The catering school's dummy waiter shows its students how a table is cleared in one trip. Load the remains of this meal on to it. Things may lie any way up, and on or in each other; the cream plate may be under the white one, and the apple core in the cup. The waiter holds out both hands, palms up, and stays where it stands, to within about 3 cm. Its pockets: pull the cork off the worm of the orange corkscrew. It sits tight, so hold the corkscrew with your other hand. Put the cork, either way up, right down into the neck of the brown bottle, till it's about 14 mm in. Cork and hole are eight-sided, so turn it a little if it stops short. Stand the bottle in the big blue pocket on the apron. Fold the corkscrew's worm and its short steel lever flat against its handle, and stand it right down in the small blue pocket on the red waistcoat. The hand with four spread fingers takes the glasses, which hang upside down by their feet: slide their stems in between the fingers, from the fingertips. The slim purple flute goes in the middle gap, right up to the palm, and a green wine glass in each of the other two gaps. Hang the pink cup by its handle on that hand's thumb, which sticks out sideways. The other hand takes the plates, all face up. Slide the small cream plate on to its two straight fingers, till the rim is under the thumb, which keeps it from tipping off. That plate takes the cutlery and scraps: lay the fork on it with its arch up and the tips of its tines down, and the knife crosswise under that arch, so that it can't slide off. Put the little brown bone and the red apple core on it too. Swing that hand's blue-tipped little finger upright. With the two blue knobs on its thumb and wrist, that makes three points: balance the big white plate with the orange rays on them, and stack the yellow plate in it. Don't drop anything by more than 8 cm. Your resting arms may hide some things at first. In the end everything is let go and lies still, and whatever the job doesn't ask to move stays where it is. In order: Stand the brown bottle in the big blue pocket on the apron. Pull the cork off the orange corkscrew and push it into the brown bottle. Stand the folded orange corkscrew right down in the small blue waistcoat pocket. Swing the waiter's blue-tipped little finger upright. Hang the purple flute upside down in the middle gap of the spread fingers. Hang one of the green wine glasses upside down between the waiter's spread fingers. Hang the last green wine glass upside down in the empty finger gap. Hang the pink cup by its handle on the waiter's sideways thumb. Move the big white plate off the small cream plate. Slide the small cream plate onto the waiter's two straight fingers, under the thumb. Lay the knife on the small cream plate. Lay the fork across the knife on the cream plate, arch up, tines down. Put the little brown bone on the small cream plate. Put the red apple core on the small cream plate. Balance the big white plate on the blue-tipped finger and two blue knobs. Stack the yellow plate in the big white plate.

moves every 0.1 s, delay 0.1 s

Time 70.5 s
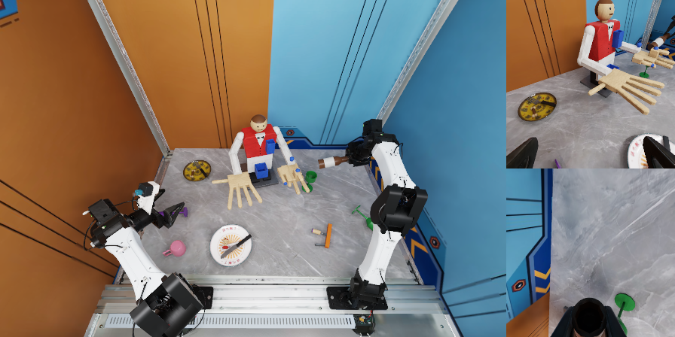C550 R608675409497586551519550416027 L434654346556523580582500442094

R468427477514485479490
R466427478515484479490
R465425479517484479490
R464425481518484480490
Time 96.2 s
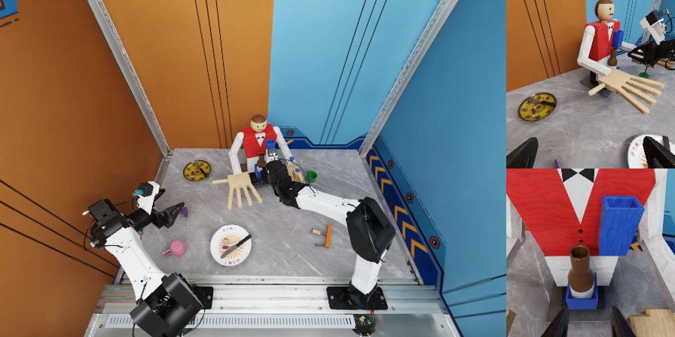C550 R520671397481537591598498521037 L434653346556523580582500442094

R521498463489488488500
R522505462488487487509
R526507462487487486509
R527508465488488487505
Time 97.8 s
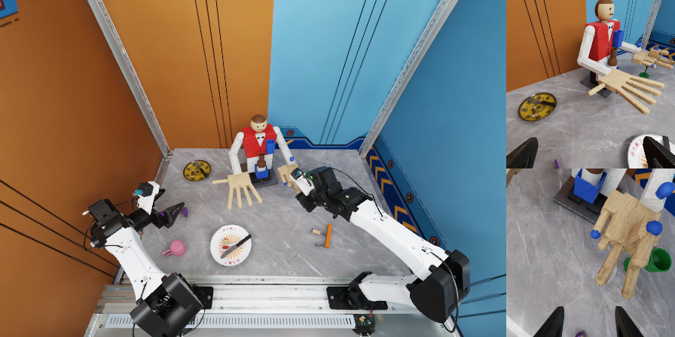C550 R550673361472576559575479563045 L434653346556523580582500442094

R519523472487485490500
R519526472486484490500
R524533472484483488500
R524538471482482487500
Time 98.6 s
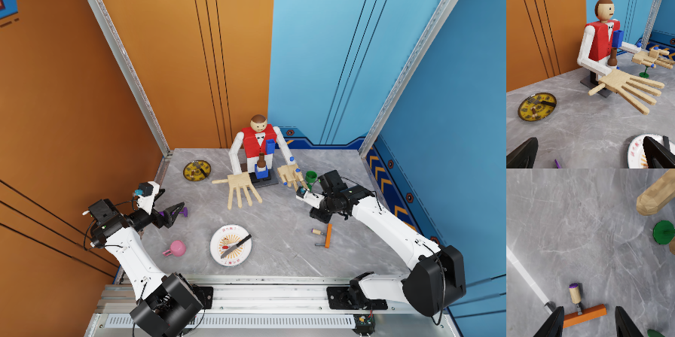C550 R563691351481594530552484584045 L434653346556523580582500442094

R509527485486489493500
R509529487485491493500
R508523487487493494500
R507519487489494494500
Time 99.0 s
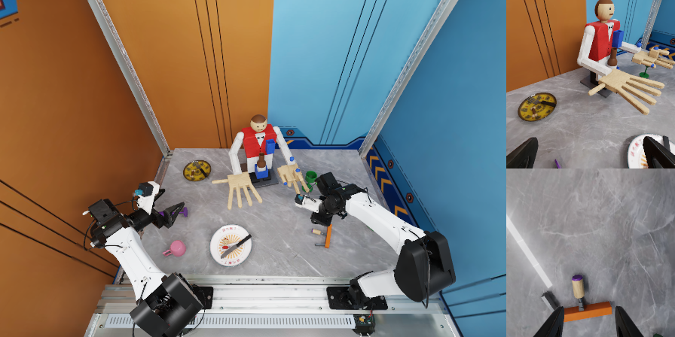C550 R566699349486597518544490589045 L434653346556523580582500442094

R507516488490495494500
R507517489490496494500
R507516489490496494500
R506513489491496495500
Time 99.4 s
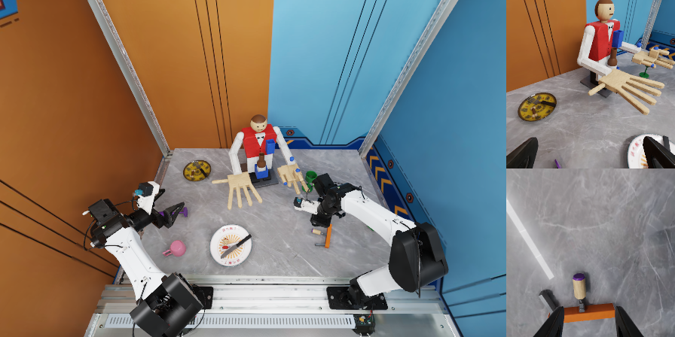C550 R567703349490599512541493591045 L434653346556523580582500442094

R506512489491496495500
R506512490491497495500
R505511491491497495500
R504508491493497496500
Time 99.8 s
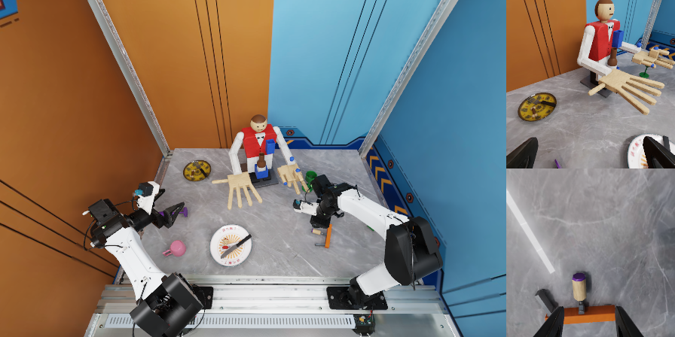C550 R568707348493599508539495592045 L434653346556523580582500442094

R503504492494498498500
R503501492495498499500
R503501492495498499500
R502500492495498499500
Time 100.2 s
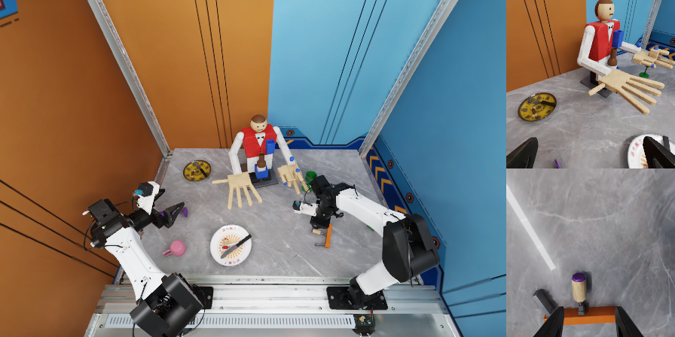C550 R568708348495600507538496592045 L434653346556523580582500442094

R502500492495498499500
R502501492495499499500
R502501492495499499500
R501500492495499499500
R502501492495499499500
R502501492495499499500
R502501492495499499500
R502500492495499499500
R502500492495499499500
R501500493495499499500
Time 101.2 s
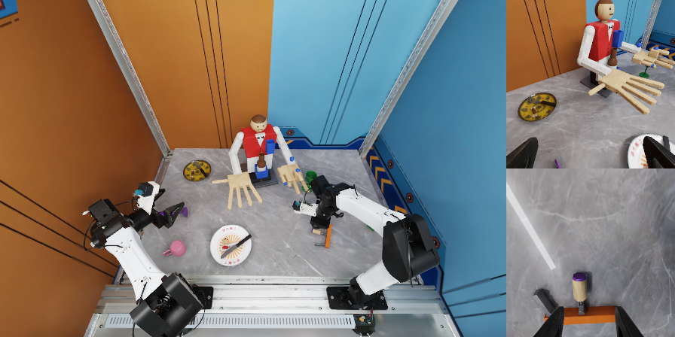C550 R568708348495600506538496593045 L434653346556523580582500442094

R501500494496499499500
R501500494496499499500
R501500495496499499500
R501500495496499499500
R501500495497499499500
R501500496497499500500
R501499496497499500500
R501499496497499500500
R500499495497499500500
R500499495497499500500
R499510495497499500500
R497519495497499500500
R498521494497499499500
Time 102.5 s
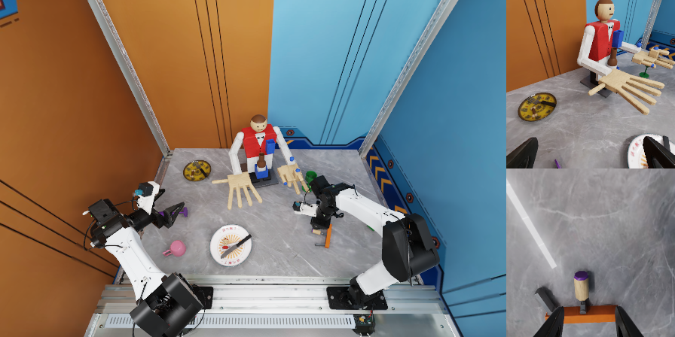C550 R568709347495600506538497593045 L434653346556523580582500442094

R499524494496499499500
R499521495497499500500
R499519496
R499514495
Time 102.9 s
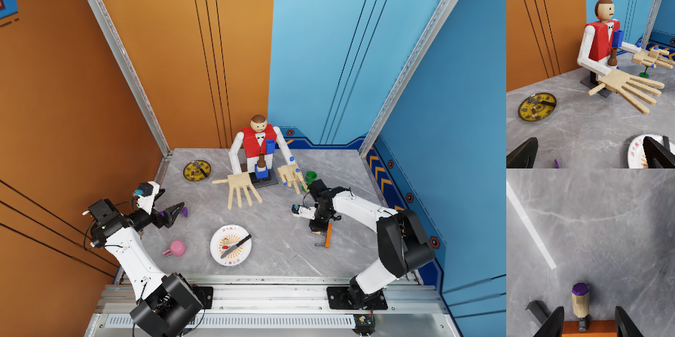C550 R568715347496600505537497593045 L434653346556523580582500442094

R499512495
R499512495
R500514493496499499500
R500515493496499499500
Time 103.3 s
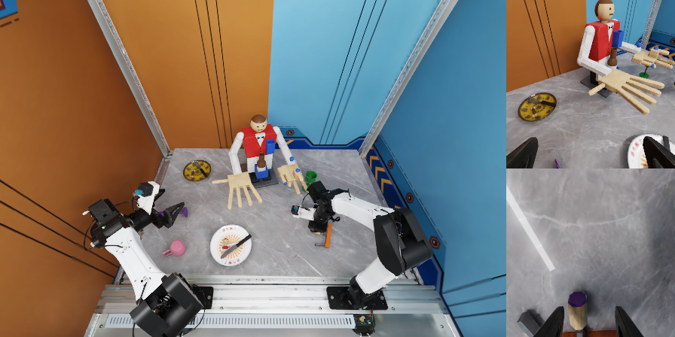C550 R568718348495600506537496593045 L434653346556523580582500442094

R500514493496499499500
R500512493497500500500
R500509493497500500500
R500507492497500499500
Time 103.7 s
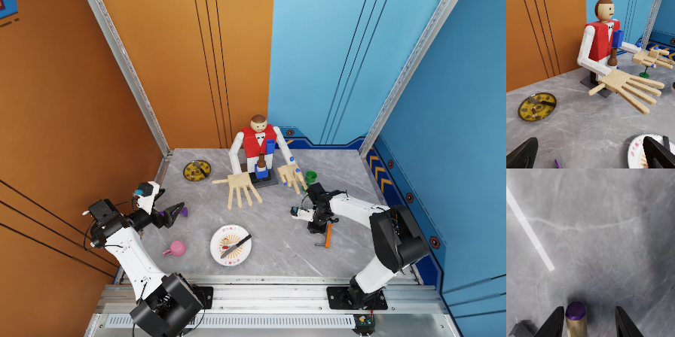C550 R568720348495600505537497593046 L434653346556523580582500442094

R500505492496500499500
R501505492496500499500
R501505491496500499500
R501505491496500499500
